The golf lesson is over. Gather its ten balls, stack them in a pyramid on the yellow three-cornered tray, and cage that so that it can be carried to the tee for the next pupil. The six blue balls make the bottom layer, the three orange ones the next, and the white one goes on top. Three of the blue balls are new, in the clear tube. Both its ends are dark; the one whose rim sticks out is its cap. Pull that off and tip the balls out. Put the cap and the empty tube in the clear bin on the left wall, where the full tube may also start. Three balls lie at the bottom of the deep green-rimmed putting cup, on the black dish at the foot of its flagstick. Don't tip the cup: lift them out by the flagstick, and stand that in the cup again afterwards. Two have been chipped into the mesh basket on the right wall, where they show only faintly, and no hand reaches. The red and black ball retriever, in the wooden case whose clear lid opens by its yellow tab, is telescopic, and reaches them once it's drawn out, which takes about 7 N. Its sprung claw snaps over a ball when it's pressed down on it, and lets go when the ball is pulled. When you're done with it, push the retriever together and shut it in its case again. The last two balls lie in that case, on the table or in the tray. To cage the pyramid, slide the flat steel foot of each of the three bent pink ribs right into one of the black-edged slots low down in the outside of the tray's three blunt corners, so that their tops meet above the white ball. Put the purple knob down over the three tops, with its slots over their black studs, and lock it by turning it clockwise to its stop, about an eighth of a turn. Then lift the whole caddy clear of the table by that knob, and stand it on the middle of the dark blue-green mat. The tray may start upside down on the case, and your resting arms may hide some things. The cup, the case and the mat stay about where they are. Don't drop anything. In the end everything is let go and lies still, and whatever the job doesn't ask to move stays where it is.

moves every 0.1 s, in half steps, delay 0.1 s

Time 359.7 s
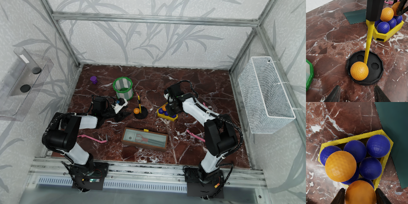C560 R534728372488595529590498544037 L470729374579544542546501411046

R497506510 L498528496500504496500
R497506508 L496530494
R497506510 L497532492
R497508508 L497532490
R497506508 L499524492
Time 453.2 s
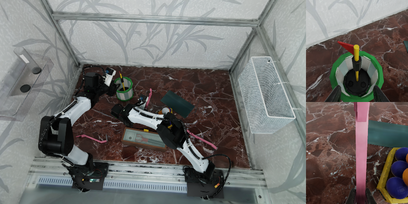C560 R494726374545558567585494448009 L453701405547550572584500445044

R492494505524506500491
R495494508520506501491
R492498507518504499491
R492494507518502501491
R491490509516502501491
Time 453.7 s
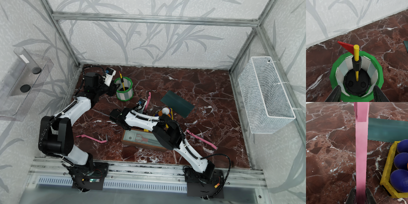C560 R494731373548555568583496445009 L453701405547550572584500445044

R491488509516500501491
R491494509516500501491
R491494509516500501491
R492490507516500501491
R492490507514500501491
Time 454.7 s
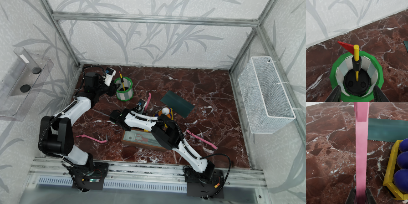C560 R494731374548552570583499444009 L453701405547550572584500445044

R496492502506500502491
R496494502
R498494502
hold
hold
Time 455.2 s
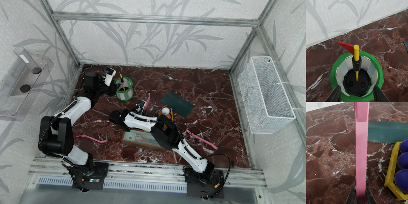C560 R494730374548550572583500444009 L453701405547550572584500445044

hold
hold
R498498500500500500523 L500500502500500500488
R498498500500500500523 L500500500500500500488
R500498500500500500518 L500500500500500500493
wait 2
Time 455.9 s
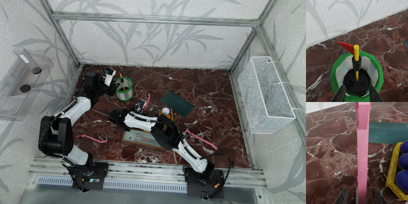C560 R493730374548550572583501444031 L453701405547550572584500445033

R502502498
R488488475
R475474454
R475476456
R504466468490494497500
R541456485482490495500
R550454496480490495500
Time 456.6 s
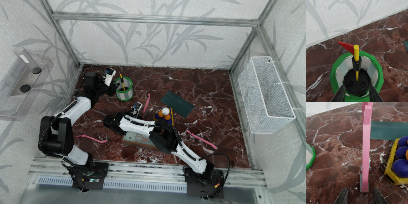C560 R490726367546550573585497448031 L453701405547550572584500445033

R547428513482486507500 L519512481
R544420521483480513500 L535526459
R553428518481474509500 L548536440
R535448518485478509500 L543522453
R531452516487474509500 L539512459
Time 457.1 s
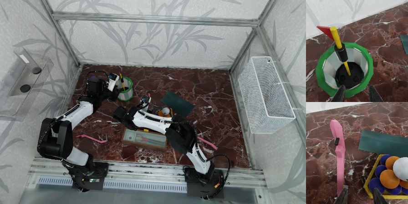C560 R503712370540557572589494455031 L460708396548553569582500443033

R533456512485470509500 L539512461506494498500
R547450509483464509500 L544522449504494498500
R533448514489472511500 L539516459504496498500
R529442512495468512500 L535514461504494496500
R530450506495464510500 L535516459506492496500
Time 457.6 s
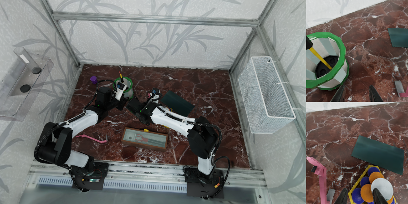C560 R513703372530562572594493467031 L468713387549553569582500442033

R544454501492458507500 L544522449506492496500
R530454506497466508500 L535516459504494498500
R527448506501464510500 L533514464506492496500
R526452502501460508500 L533512464506490496500
R536456497500458506500 L539520451506492496500
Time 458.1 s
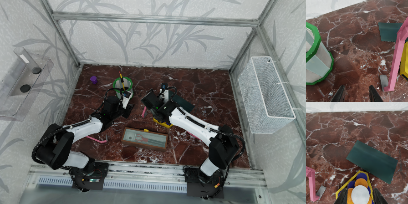C560 R524697370518566573598490485031 L476718377548553570582501443033

R528454502503464508500 L533516460504494496500
R502464504505472510500 L524512470504490496500
R482482503505478510500 L521508478504490496500
R478494504503484508500 L519514479504490496500
R482494503503488510500 L516518477502492498500
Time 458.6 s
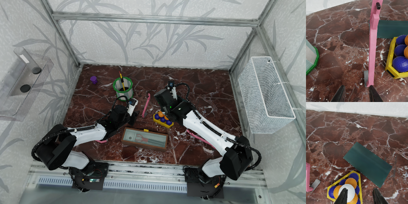C560 R530692370510567574599490496031 L484721369550551570581501442033

R484490505505490510500 L511522481500492500500
R484490505505492510500 L507518485500494500500
R488488505505494510500 L505518488500494500500
R492486505505496508500 L505520488
R496488504504498506500 L505520486
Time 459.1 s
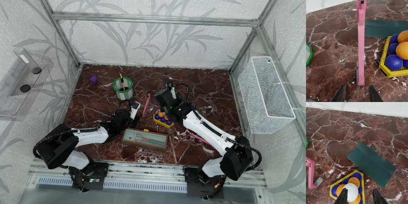C560 R528692370505566575600493500031 L486723365549550571582501443033

R500494502 L507520485
L503518488
R502504500 L499516492
L496514496
L496514496
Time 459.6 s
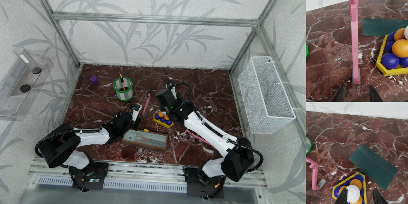C560 R528691370503566575600494500031 L488723364549550572583501444033

L496514496
L496514496
L498512496
L500506498
hold
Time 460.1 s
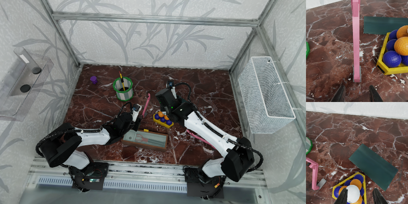C560 R528691370503566575600494500031 L487725364547551572583501445033

hold
hold
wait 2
L509512515
L518520529
L523522536
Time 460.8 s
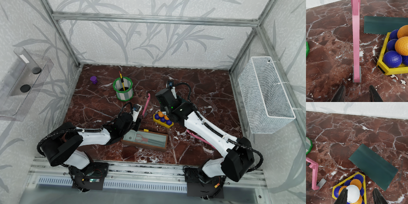C560 R528691370503566575600494500031 L487729364546553571583502445033

L529502542504504496500
L527482540507504491500
L525480536507504491500
L522484530506504494500
L520490529506504496500
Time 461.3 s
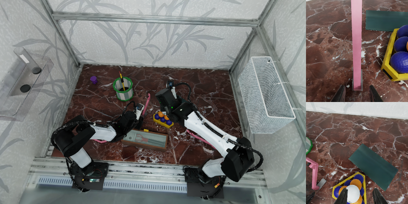C560 R528691370503566575600494500031 L490732369546553571584501445033

L520490527506504496500
L518490527506504498500
L518490527506502498500
L516486525506502498500
L512486521504502498500
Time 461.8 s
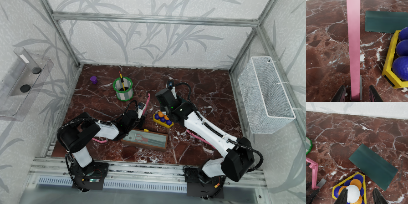C560 R528691370503565576600494500031 L493734371546552571584501445033

L509484517
L507484516
L507486514
L505488514
L505490512
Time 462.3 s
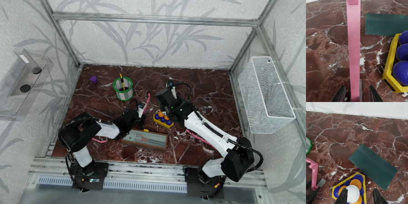C560 R528691370504565576600494500031 L493732373547551572584501445033

L502496506
hold
L500506498
L498506498
L498504498
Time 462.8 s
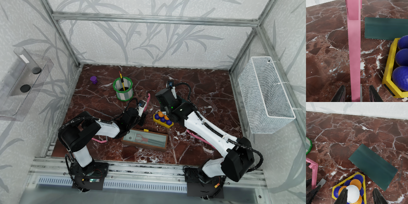C560 R528691370504565576600494500031 L494732373548550572583501444033

L498504498
hold
hold
hold
L498500500500500500468
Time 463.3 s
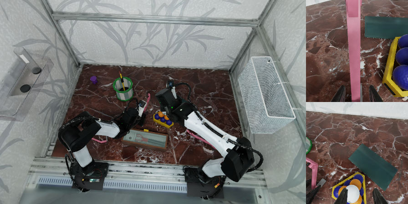C560 R528691370504565575600494500031 L494732373548551572583501444023

L500500500500500500468
L500500500500500500488
L500500500500500500492
L500500500500500500492
L500500500500500500491
L500484500
L500466500
L501458492500516500491
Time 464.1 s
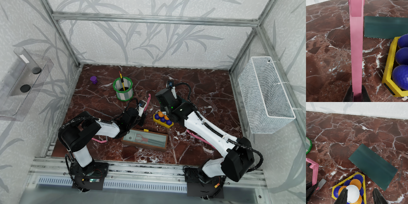C560 R528691370504565575600494500031 L494732373547552571583501444010

L505450488502530498491
L511450485504544496491
L517458479504552496491
L520468474504558498491
L524468472506560496491
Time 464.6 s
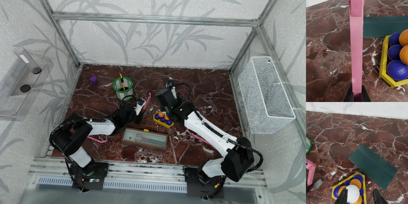C560 R528691370504566575600494500031 L492728372560554559570500429010

L524468474508562495491
L526466476508564493491
L526474476508564493491
L524488472506564494491
L522504466504566496491
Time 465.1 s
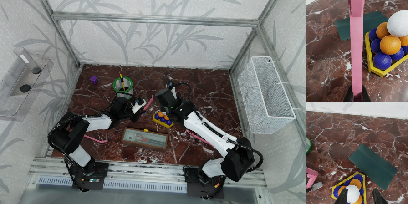C560 R528691370504566575600494500031 L494726371576552537544500410010

L517512463502566496491
L521508462502564496491
L524504464502562494491
L520498467502548494491
L518498471500532494491
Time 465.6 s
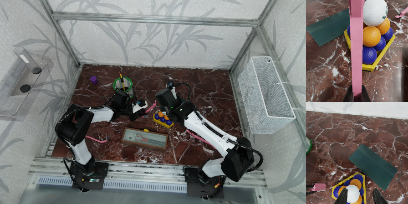C560 R528691370504566575600494500031 L497730369584553511512501401010

L516498473500520494491
L521498480500514494491
L525498486500512494491
L525494490500510494491
L525488490502510494491
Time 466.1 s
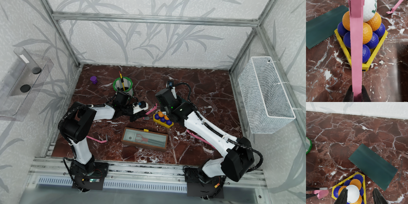C560 R528691370504566575600494500031 L498732367584553506507500400010

L521488488502508494491
L517488489502508494491
L515488491502508494491
L513488491502506494491
L513488491502506494491
L514488493502506494491
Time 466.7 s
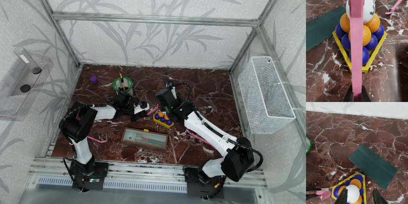C560 R528691370504566575600494500031 L499732366585553505506500400010

L510490495500506494491
L506492498
L502496500
hold
hold
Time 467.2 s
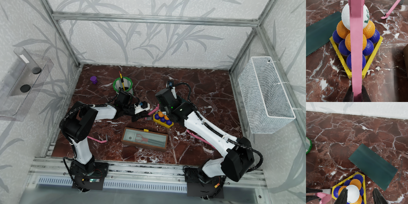C560 R528691370504566575600494500031 L500730366586550502503500400010

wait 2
L506502504
L512500505500502502491
L518500505
L520498503
L518504497
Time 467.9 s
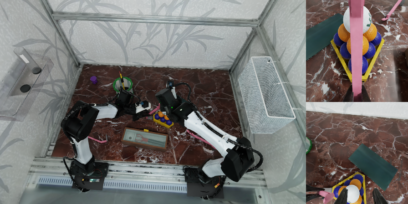C560 R528691370504566575600494500031 L503730367587550502501501400010

L514506497
L518508497
L520506499
L518504503
L516504503
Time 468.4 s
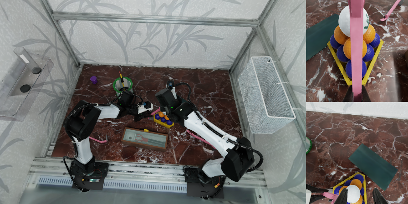C560 R528691370504566575600494500031 L505731366586550501500501400010

L516504503500496500491
L516506503
L512506503
L508504503
L502504504
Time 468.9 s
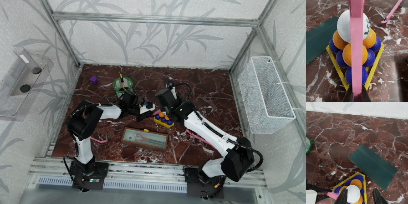C560 R528691370504566575600494500031 L508731366587549501500501400010

L502504504
L500504504
L500504504
L498504504
L498504502
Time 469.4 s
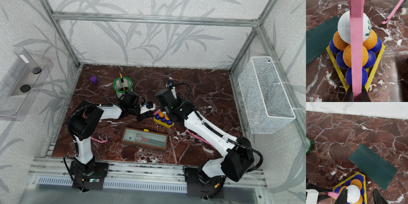C560 R528691370504566575600494500031 L508731366587550501501500400010

L498504502
L498504502
L498504502
L498504502
L498504502
L506504502500498500491
L514504501500496498491
L512504501
L514504501
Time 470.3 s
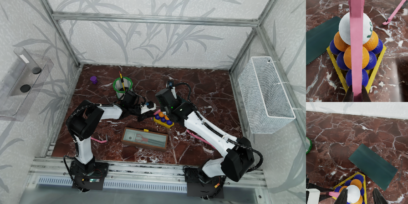C560 R528691370504566575600494500031 L510731366587549503503501400010

L514504499
L512504499
L516504501
L516504501
L516504499
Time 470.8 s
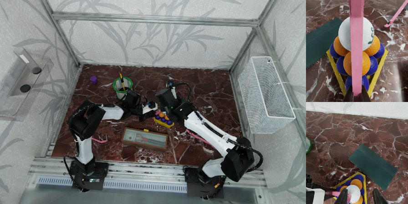C560 R528691370504566575600494500031 L512731367587549503504500400010

L514504497
L508504495
L508504495
L506504496
L506504496
L506504496
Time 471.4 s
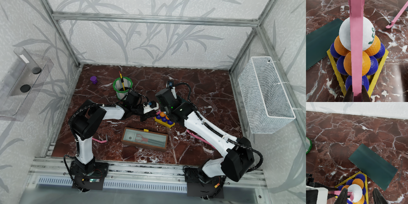C560 R528691370504566575600494500031 L513731367587549504504501400010

L504504496
L502504496
L500504494
L500504494
L500504496
L500504496
L500504494
L500504496
L500504496
L500504496
L500504496498502500519
L500504496498502500519
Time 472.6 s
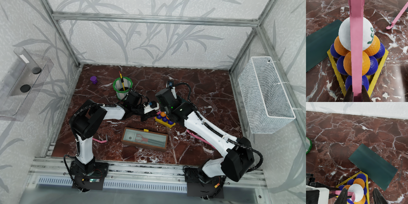C560 R528691370504566575600494500031 L513731367587549504504501400012

L498502496498502500516
L496496500
L496494500
L496494500
L468478500
L438462498
L413456490490492501500
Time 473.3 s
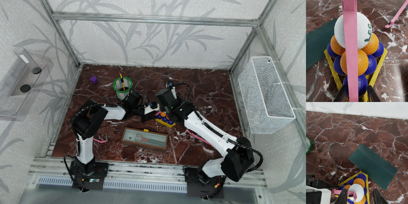C560 R528691370504566575600494500031 L510732365586551501503497400028

L401446491486482501500
L433452493490486499500
L447468490482480499500
L449484488474474500500
L437492484464464503500
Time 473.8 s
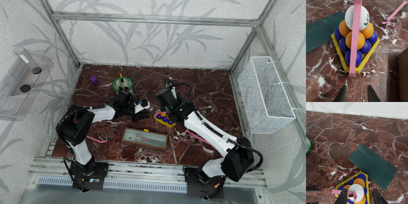C560 R528691370504566575600494500031 L497728362584553504515485402028

L435484491464460503500
L438482496466458502500
L436486497466456504500
L433492495464454507500
L431494493462454507500
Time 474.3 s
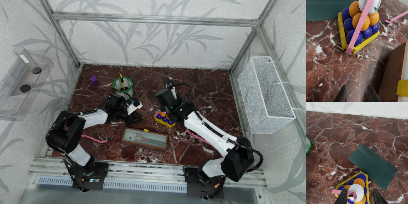C560 R528691370504566575600494500031 L487728359581557509535465413028

L431496493463454509500
L431498493463454509500
L431500491463454509500
L429502489461454509500
L429502487461454509500
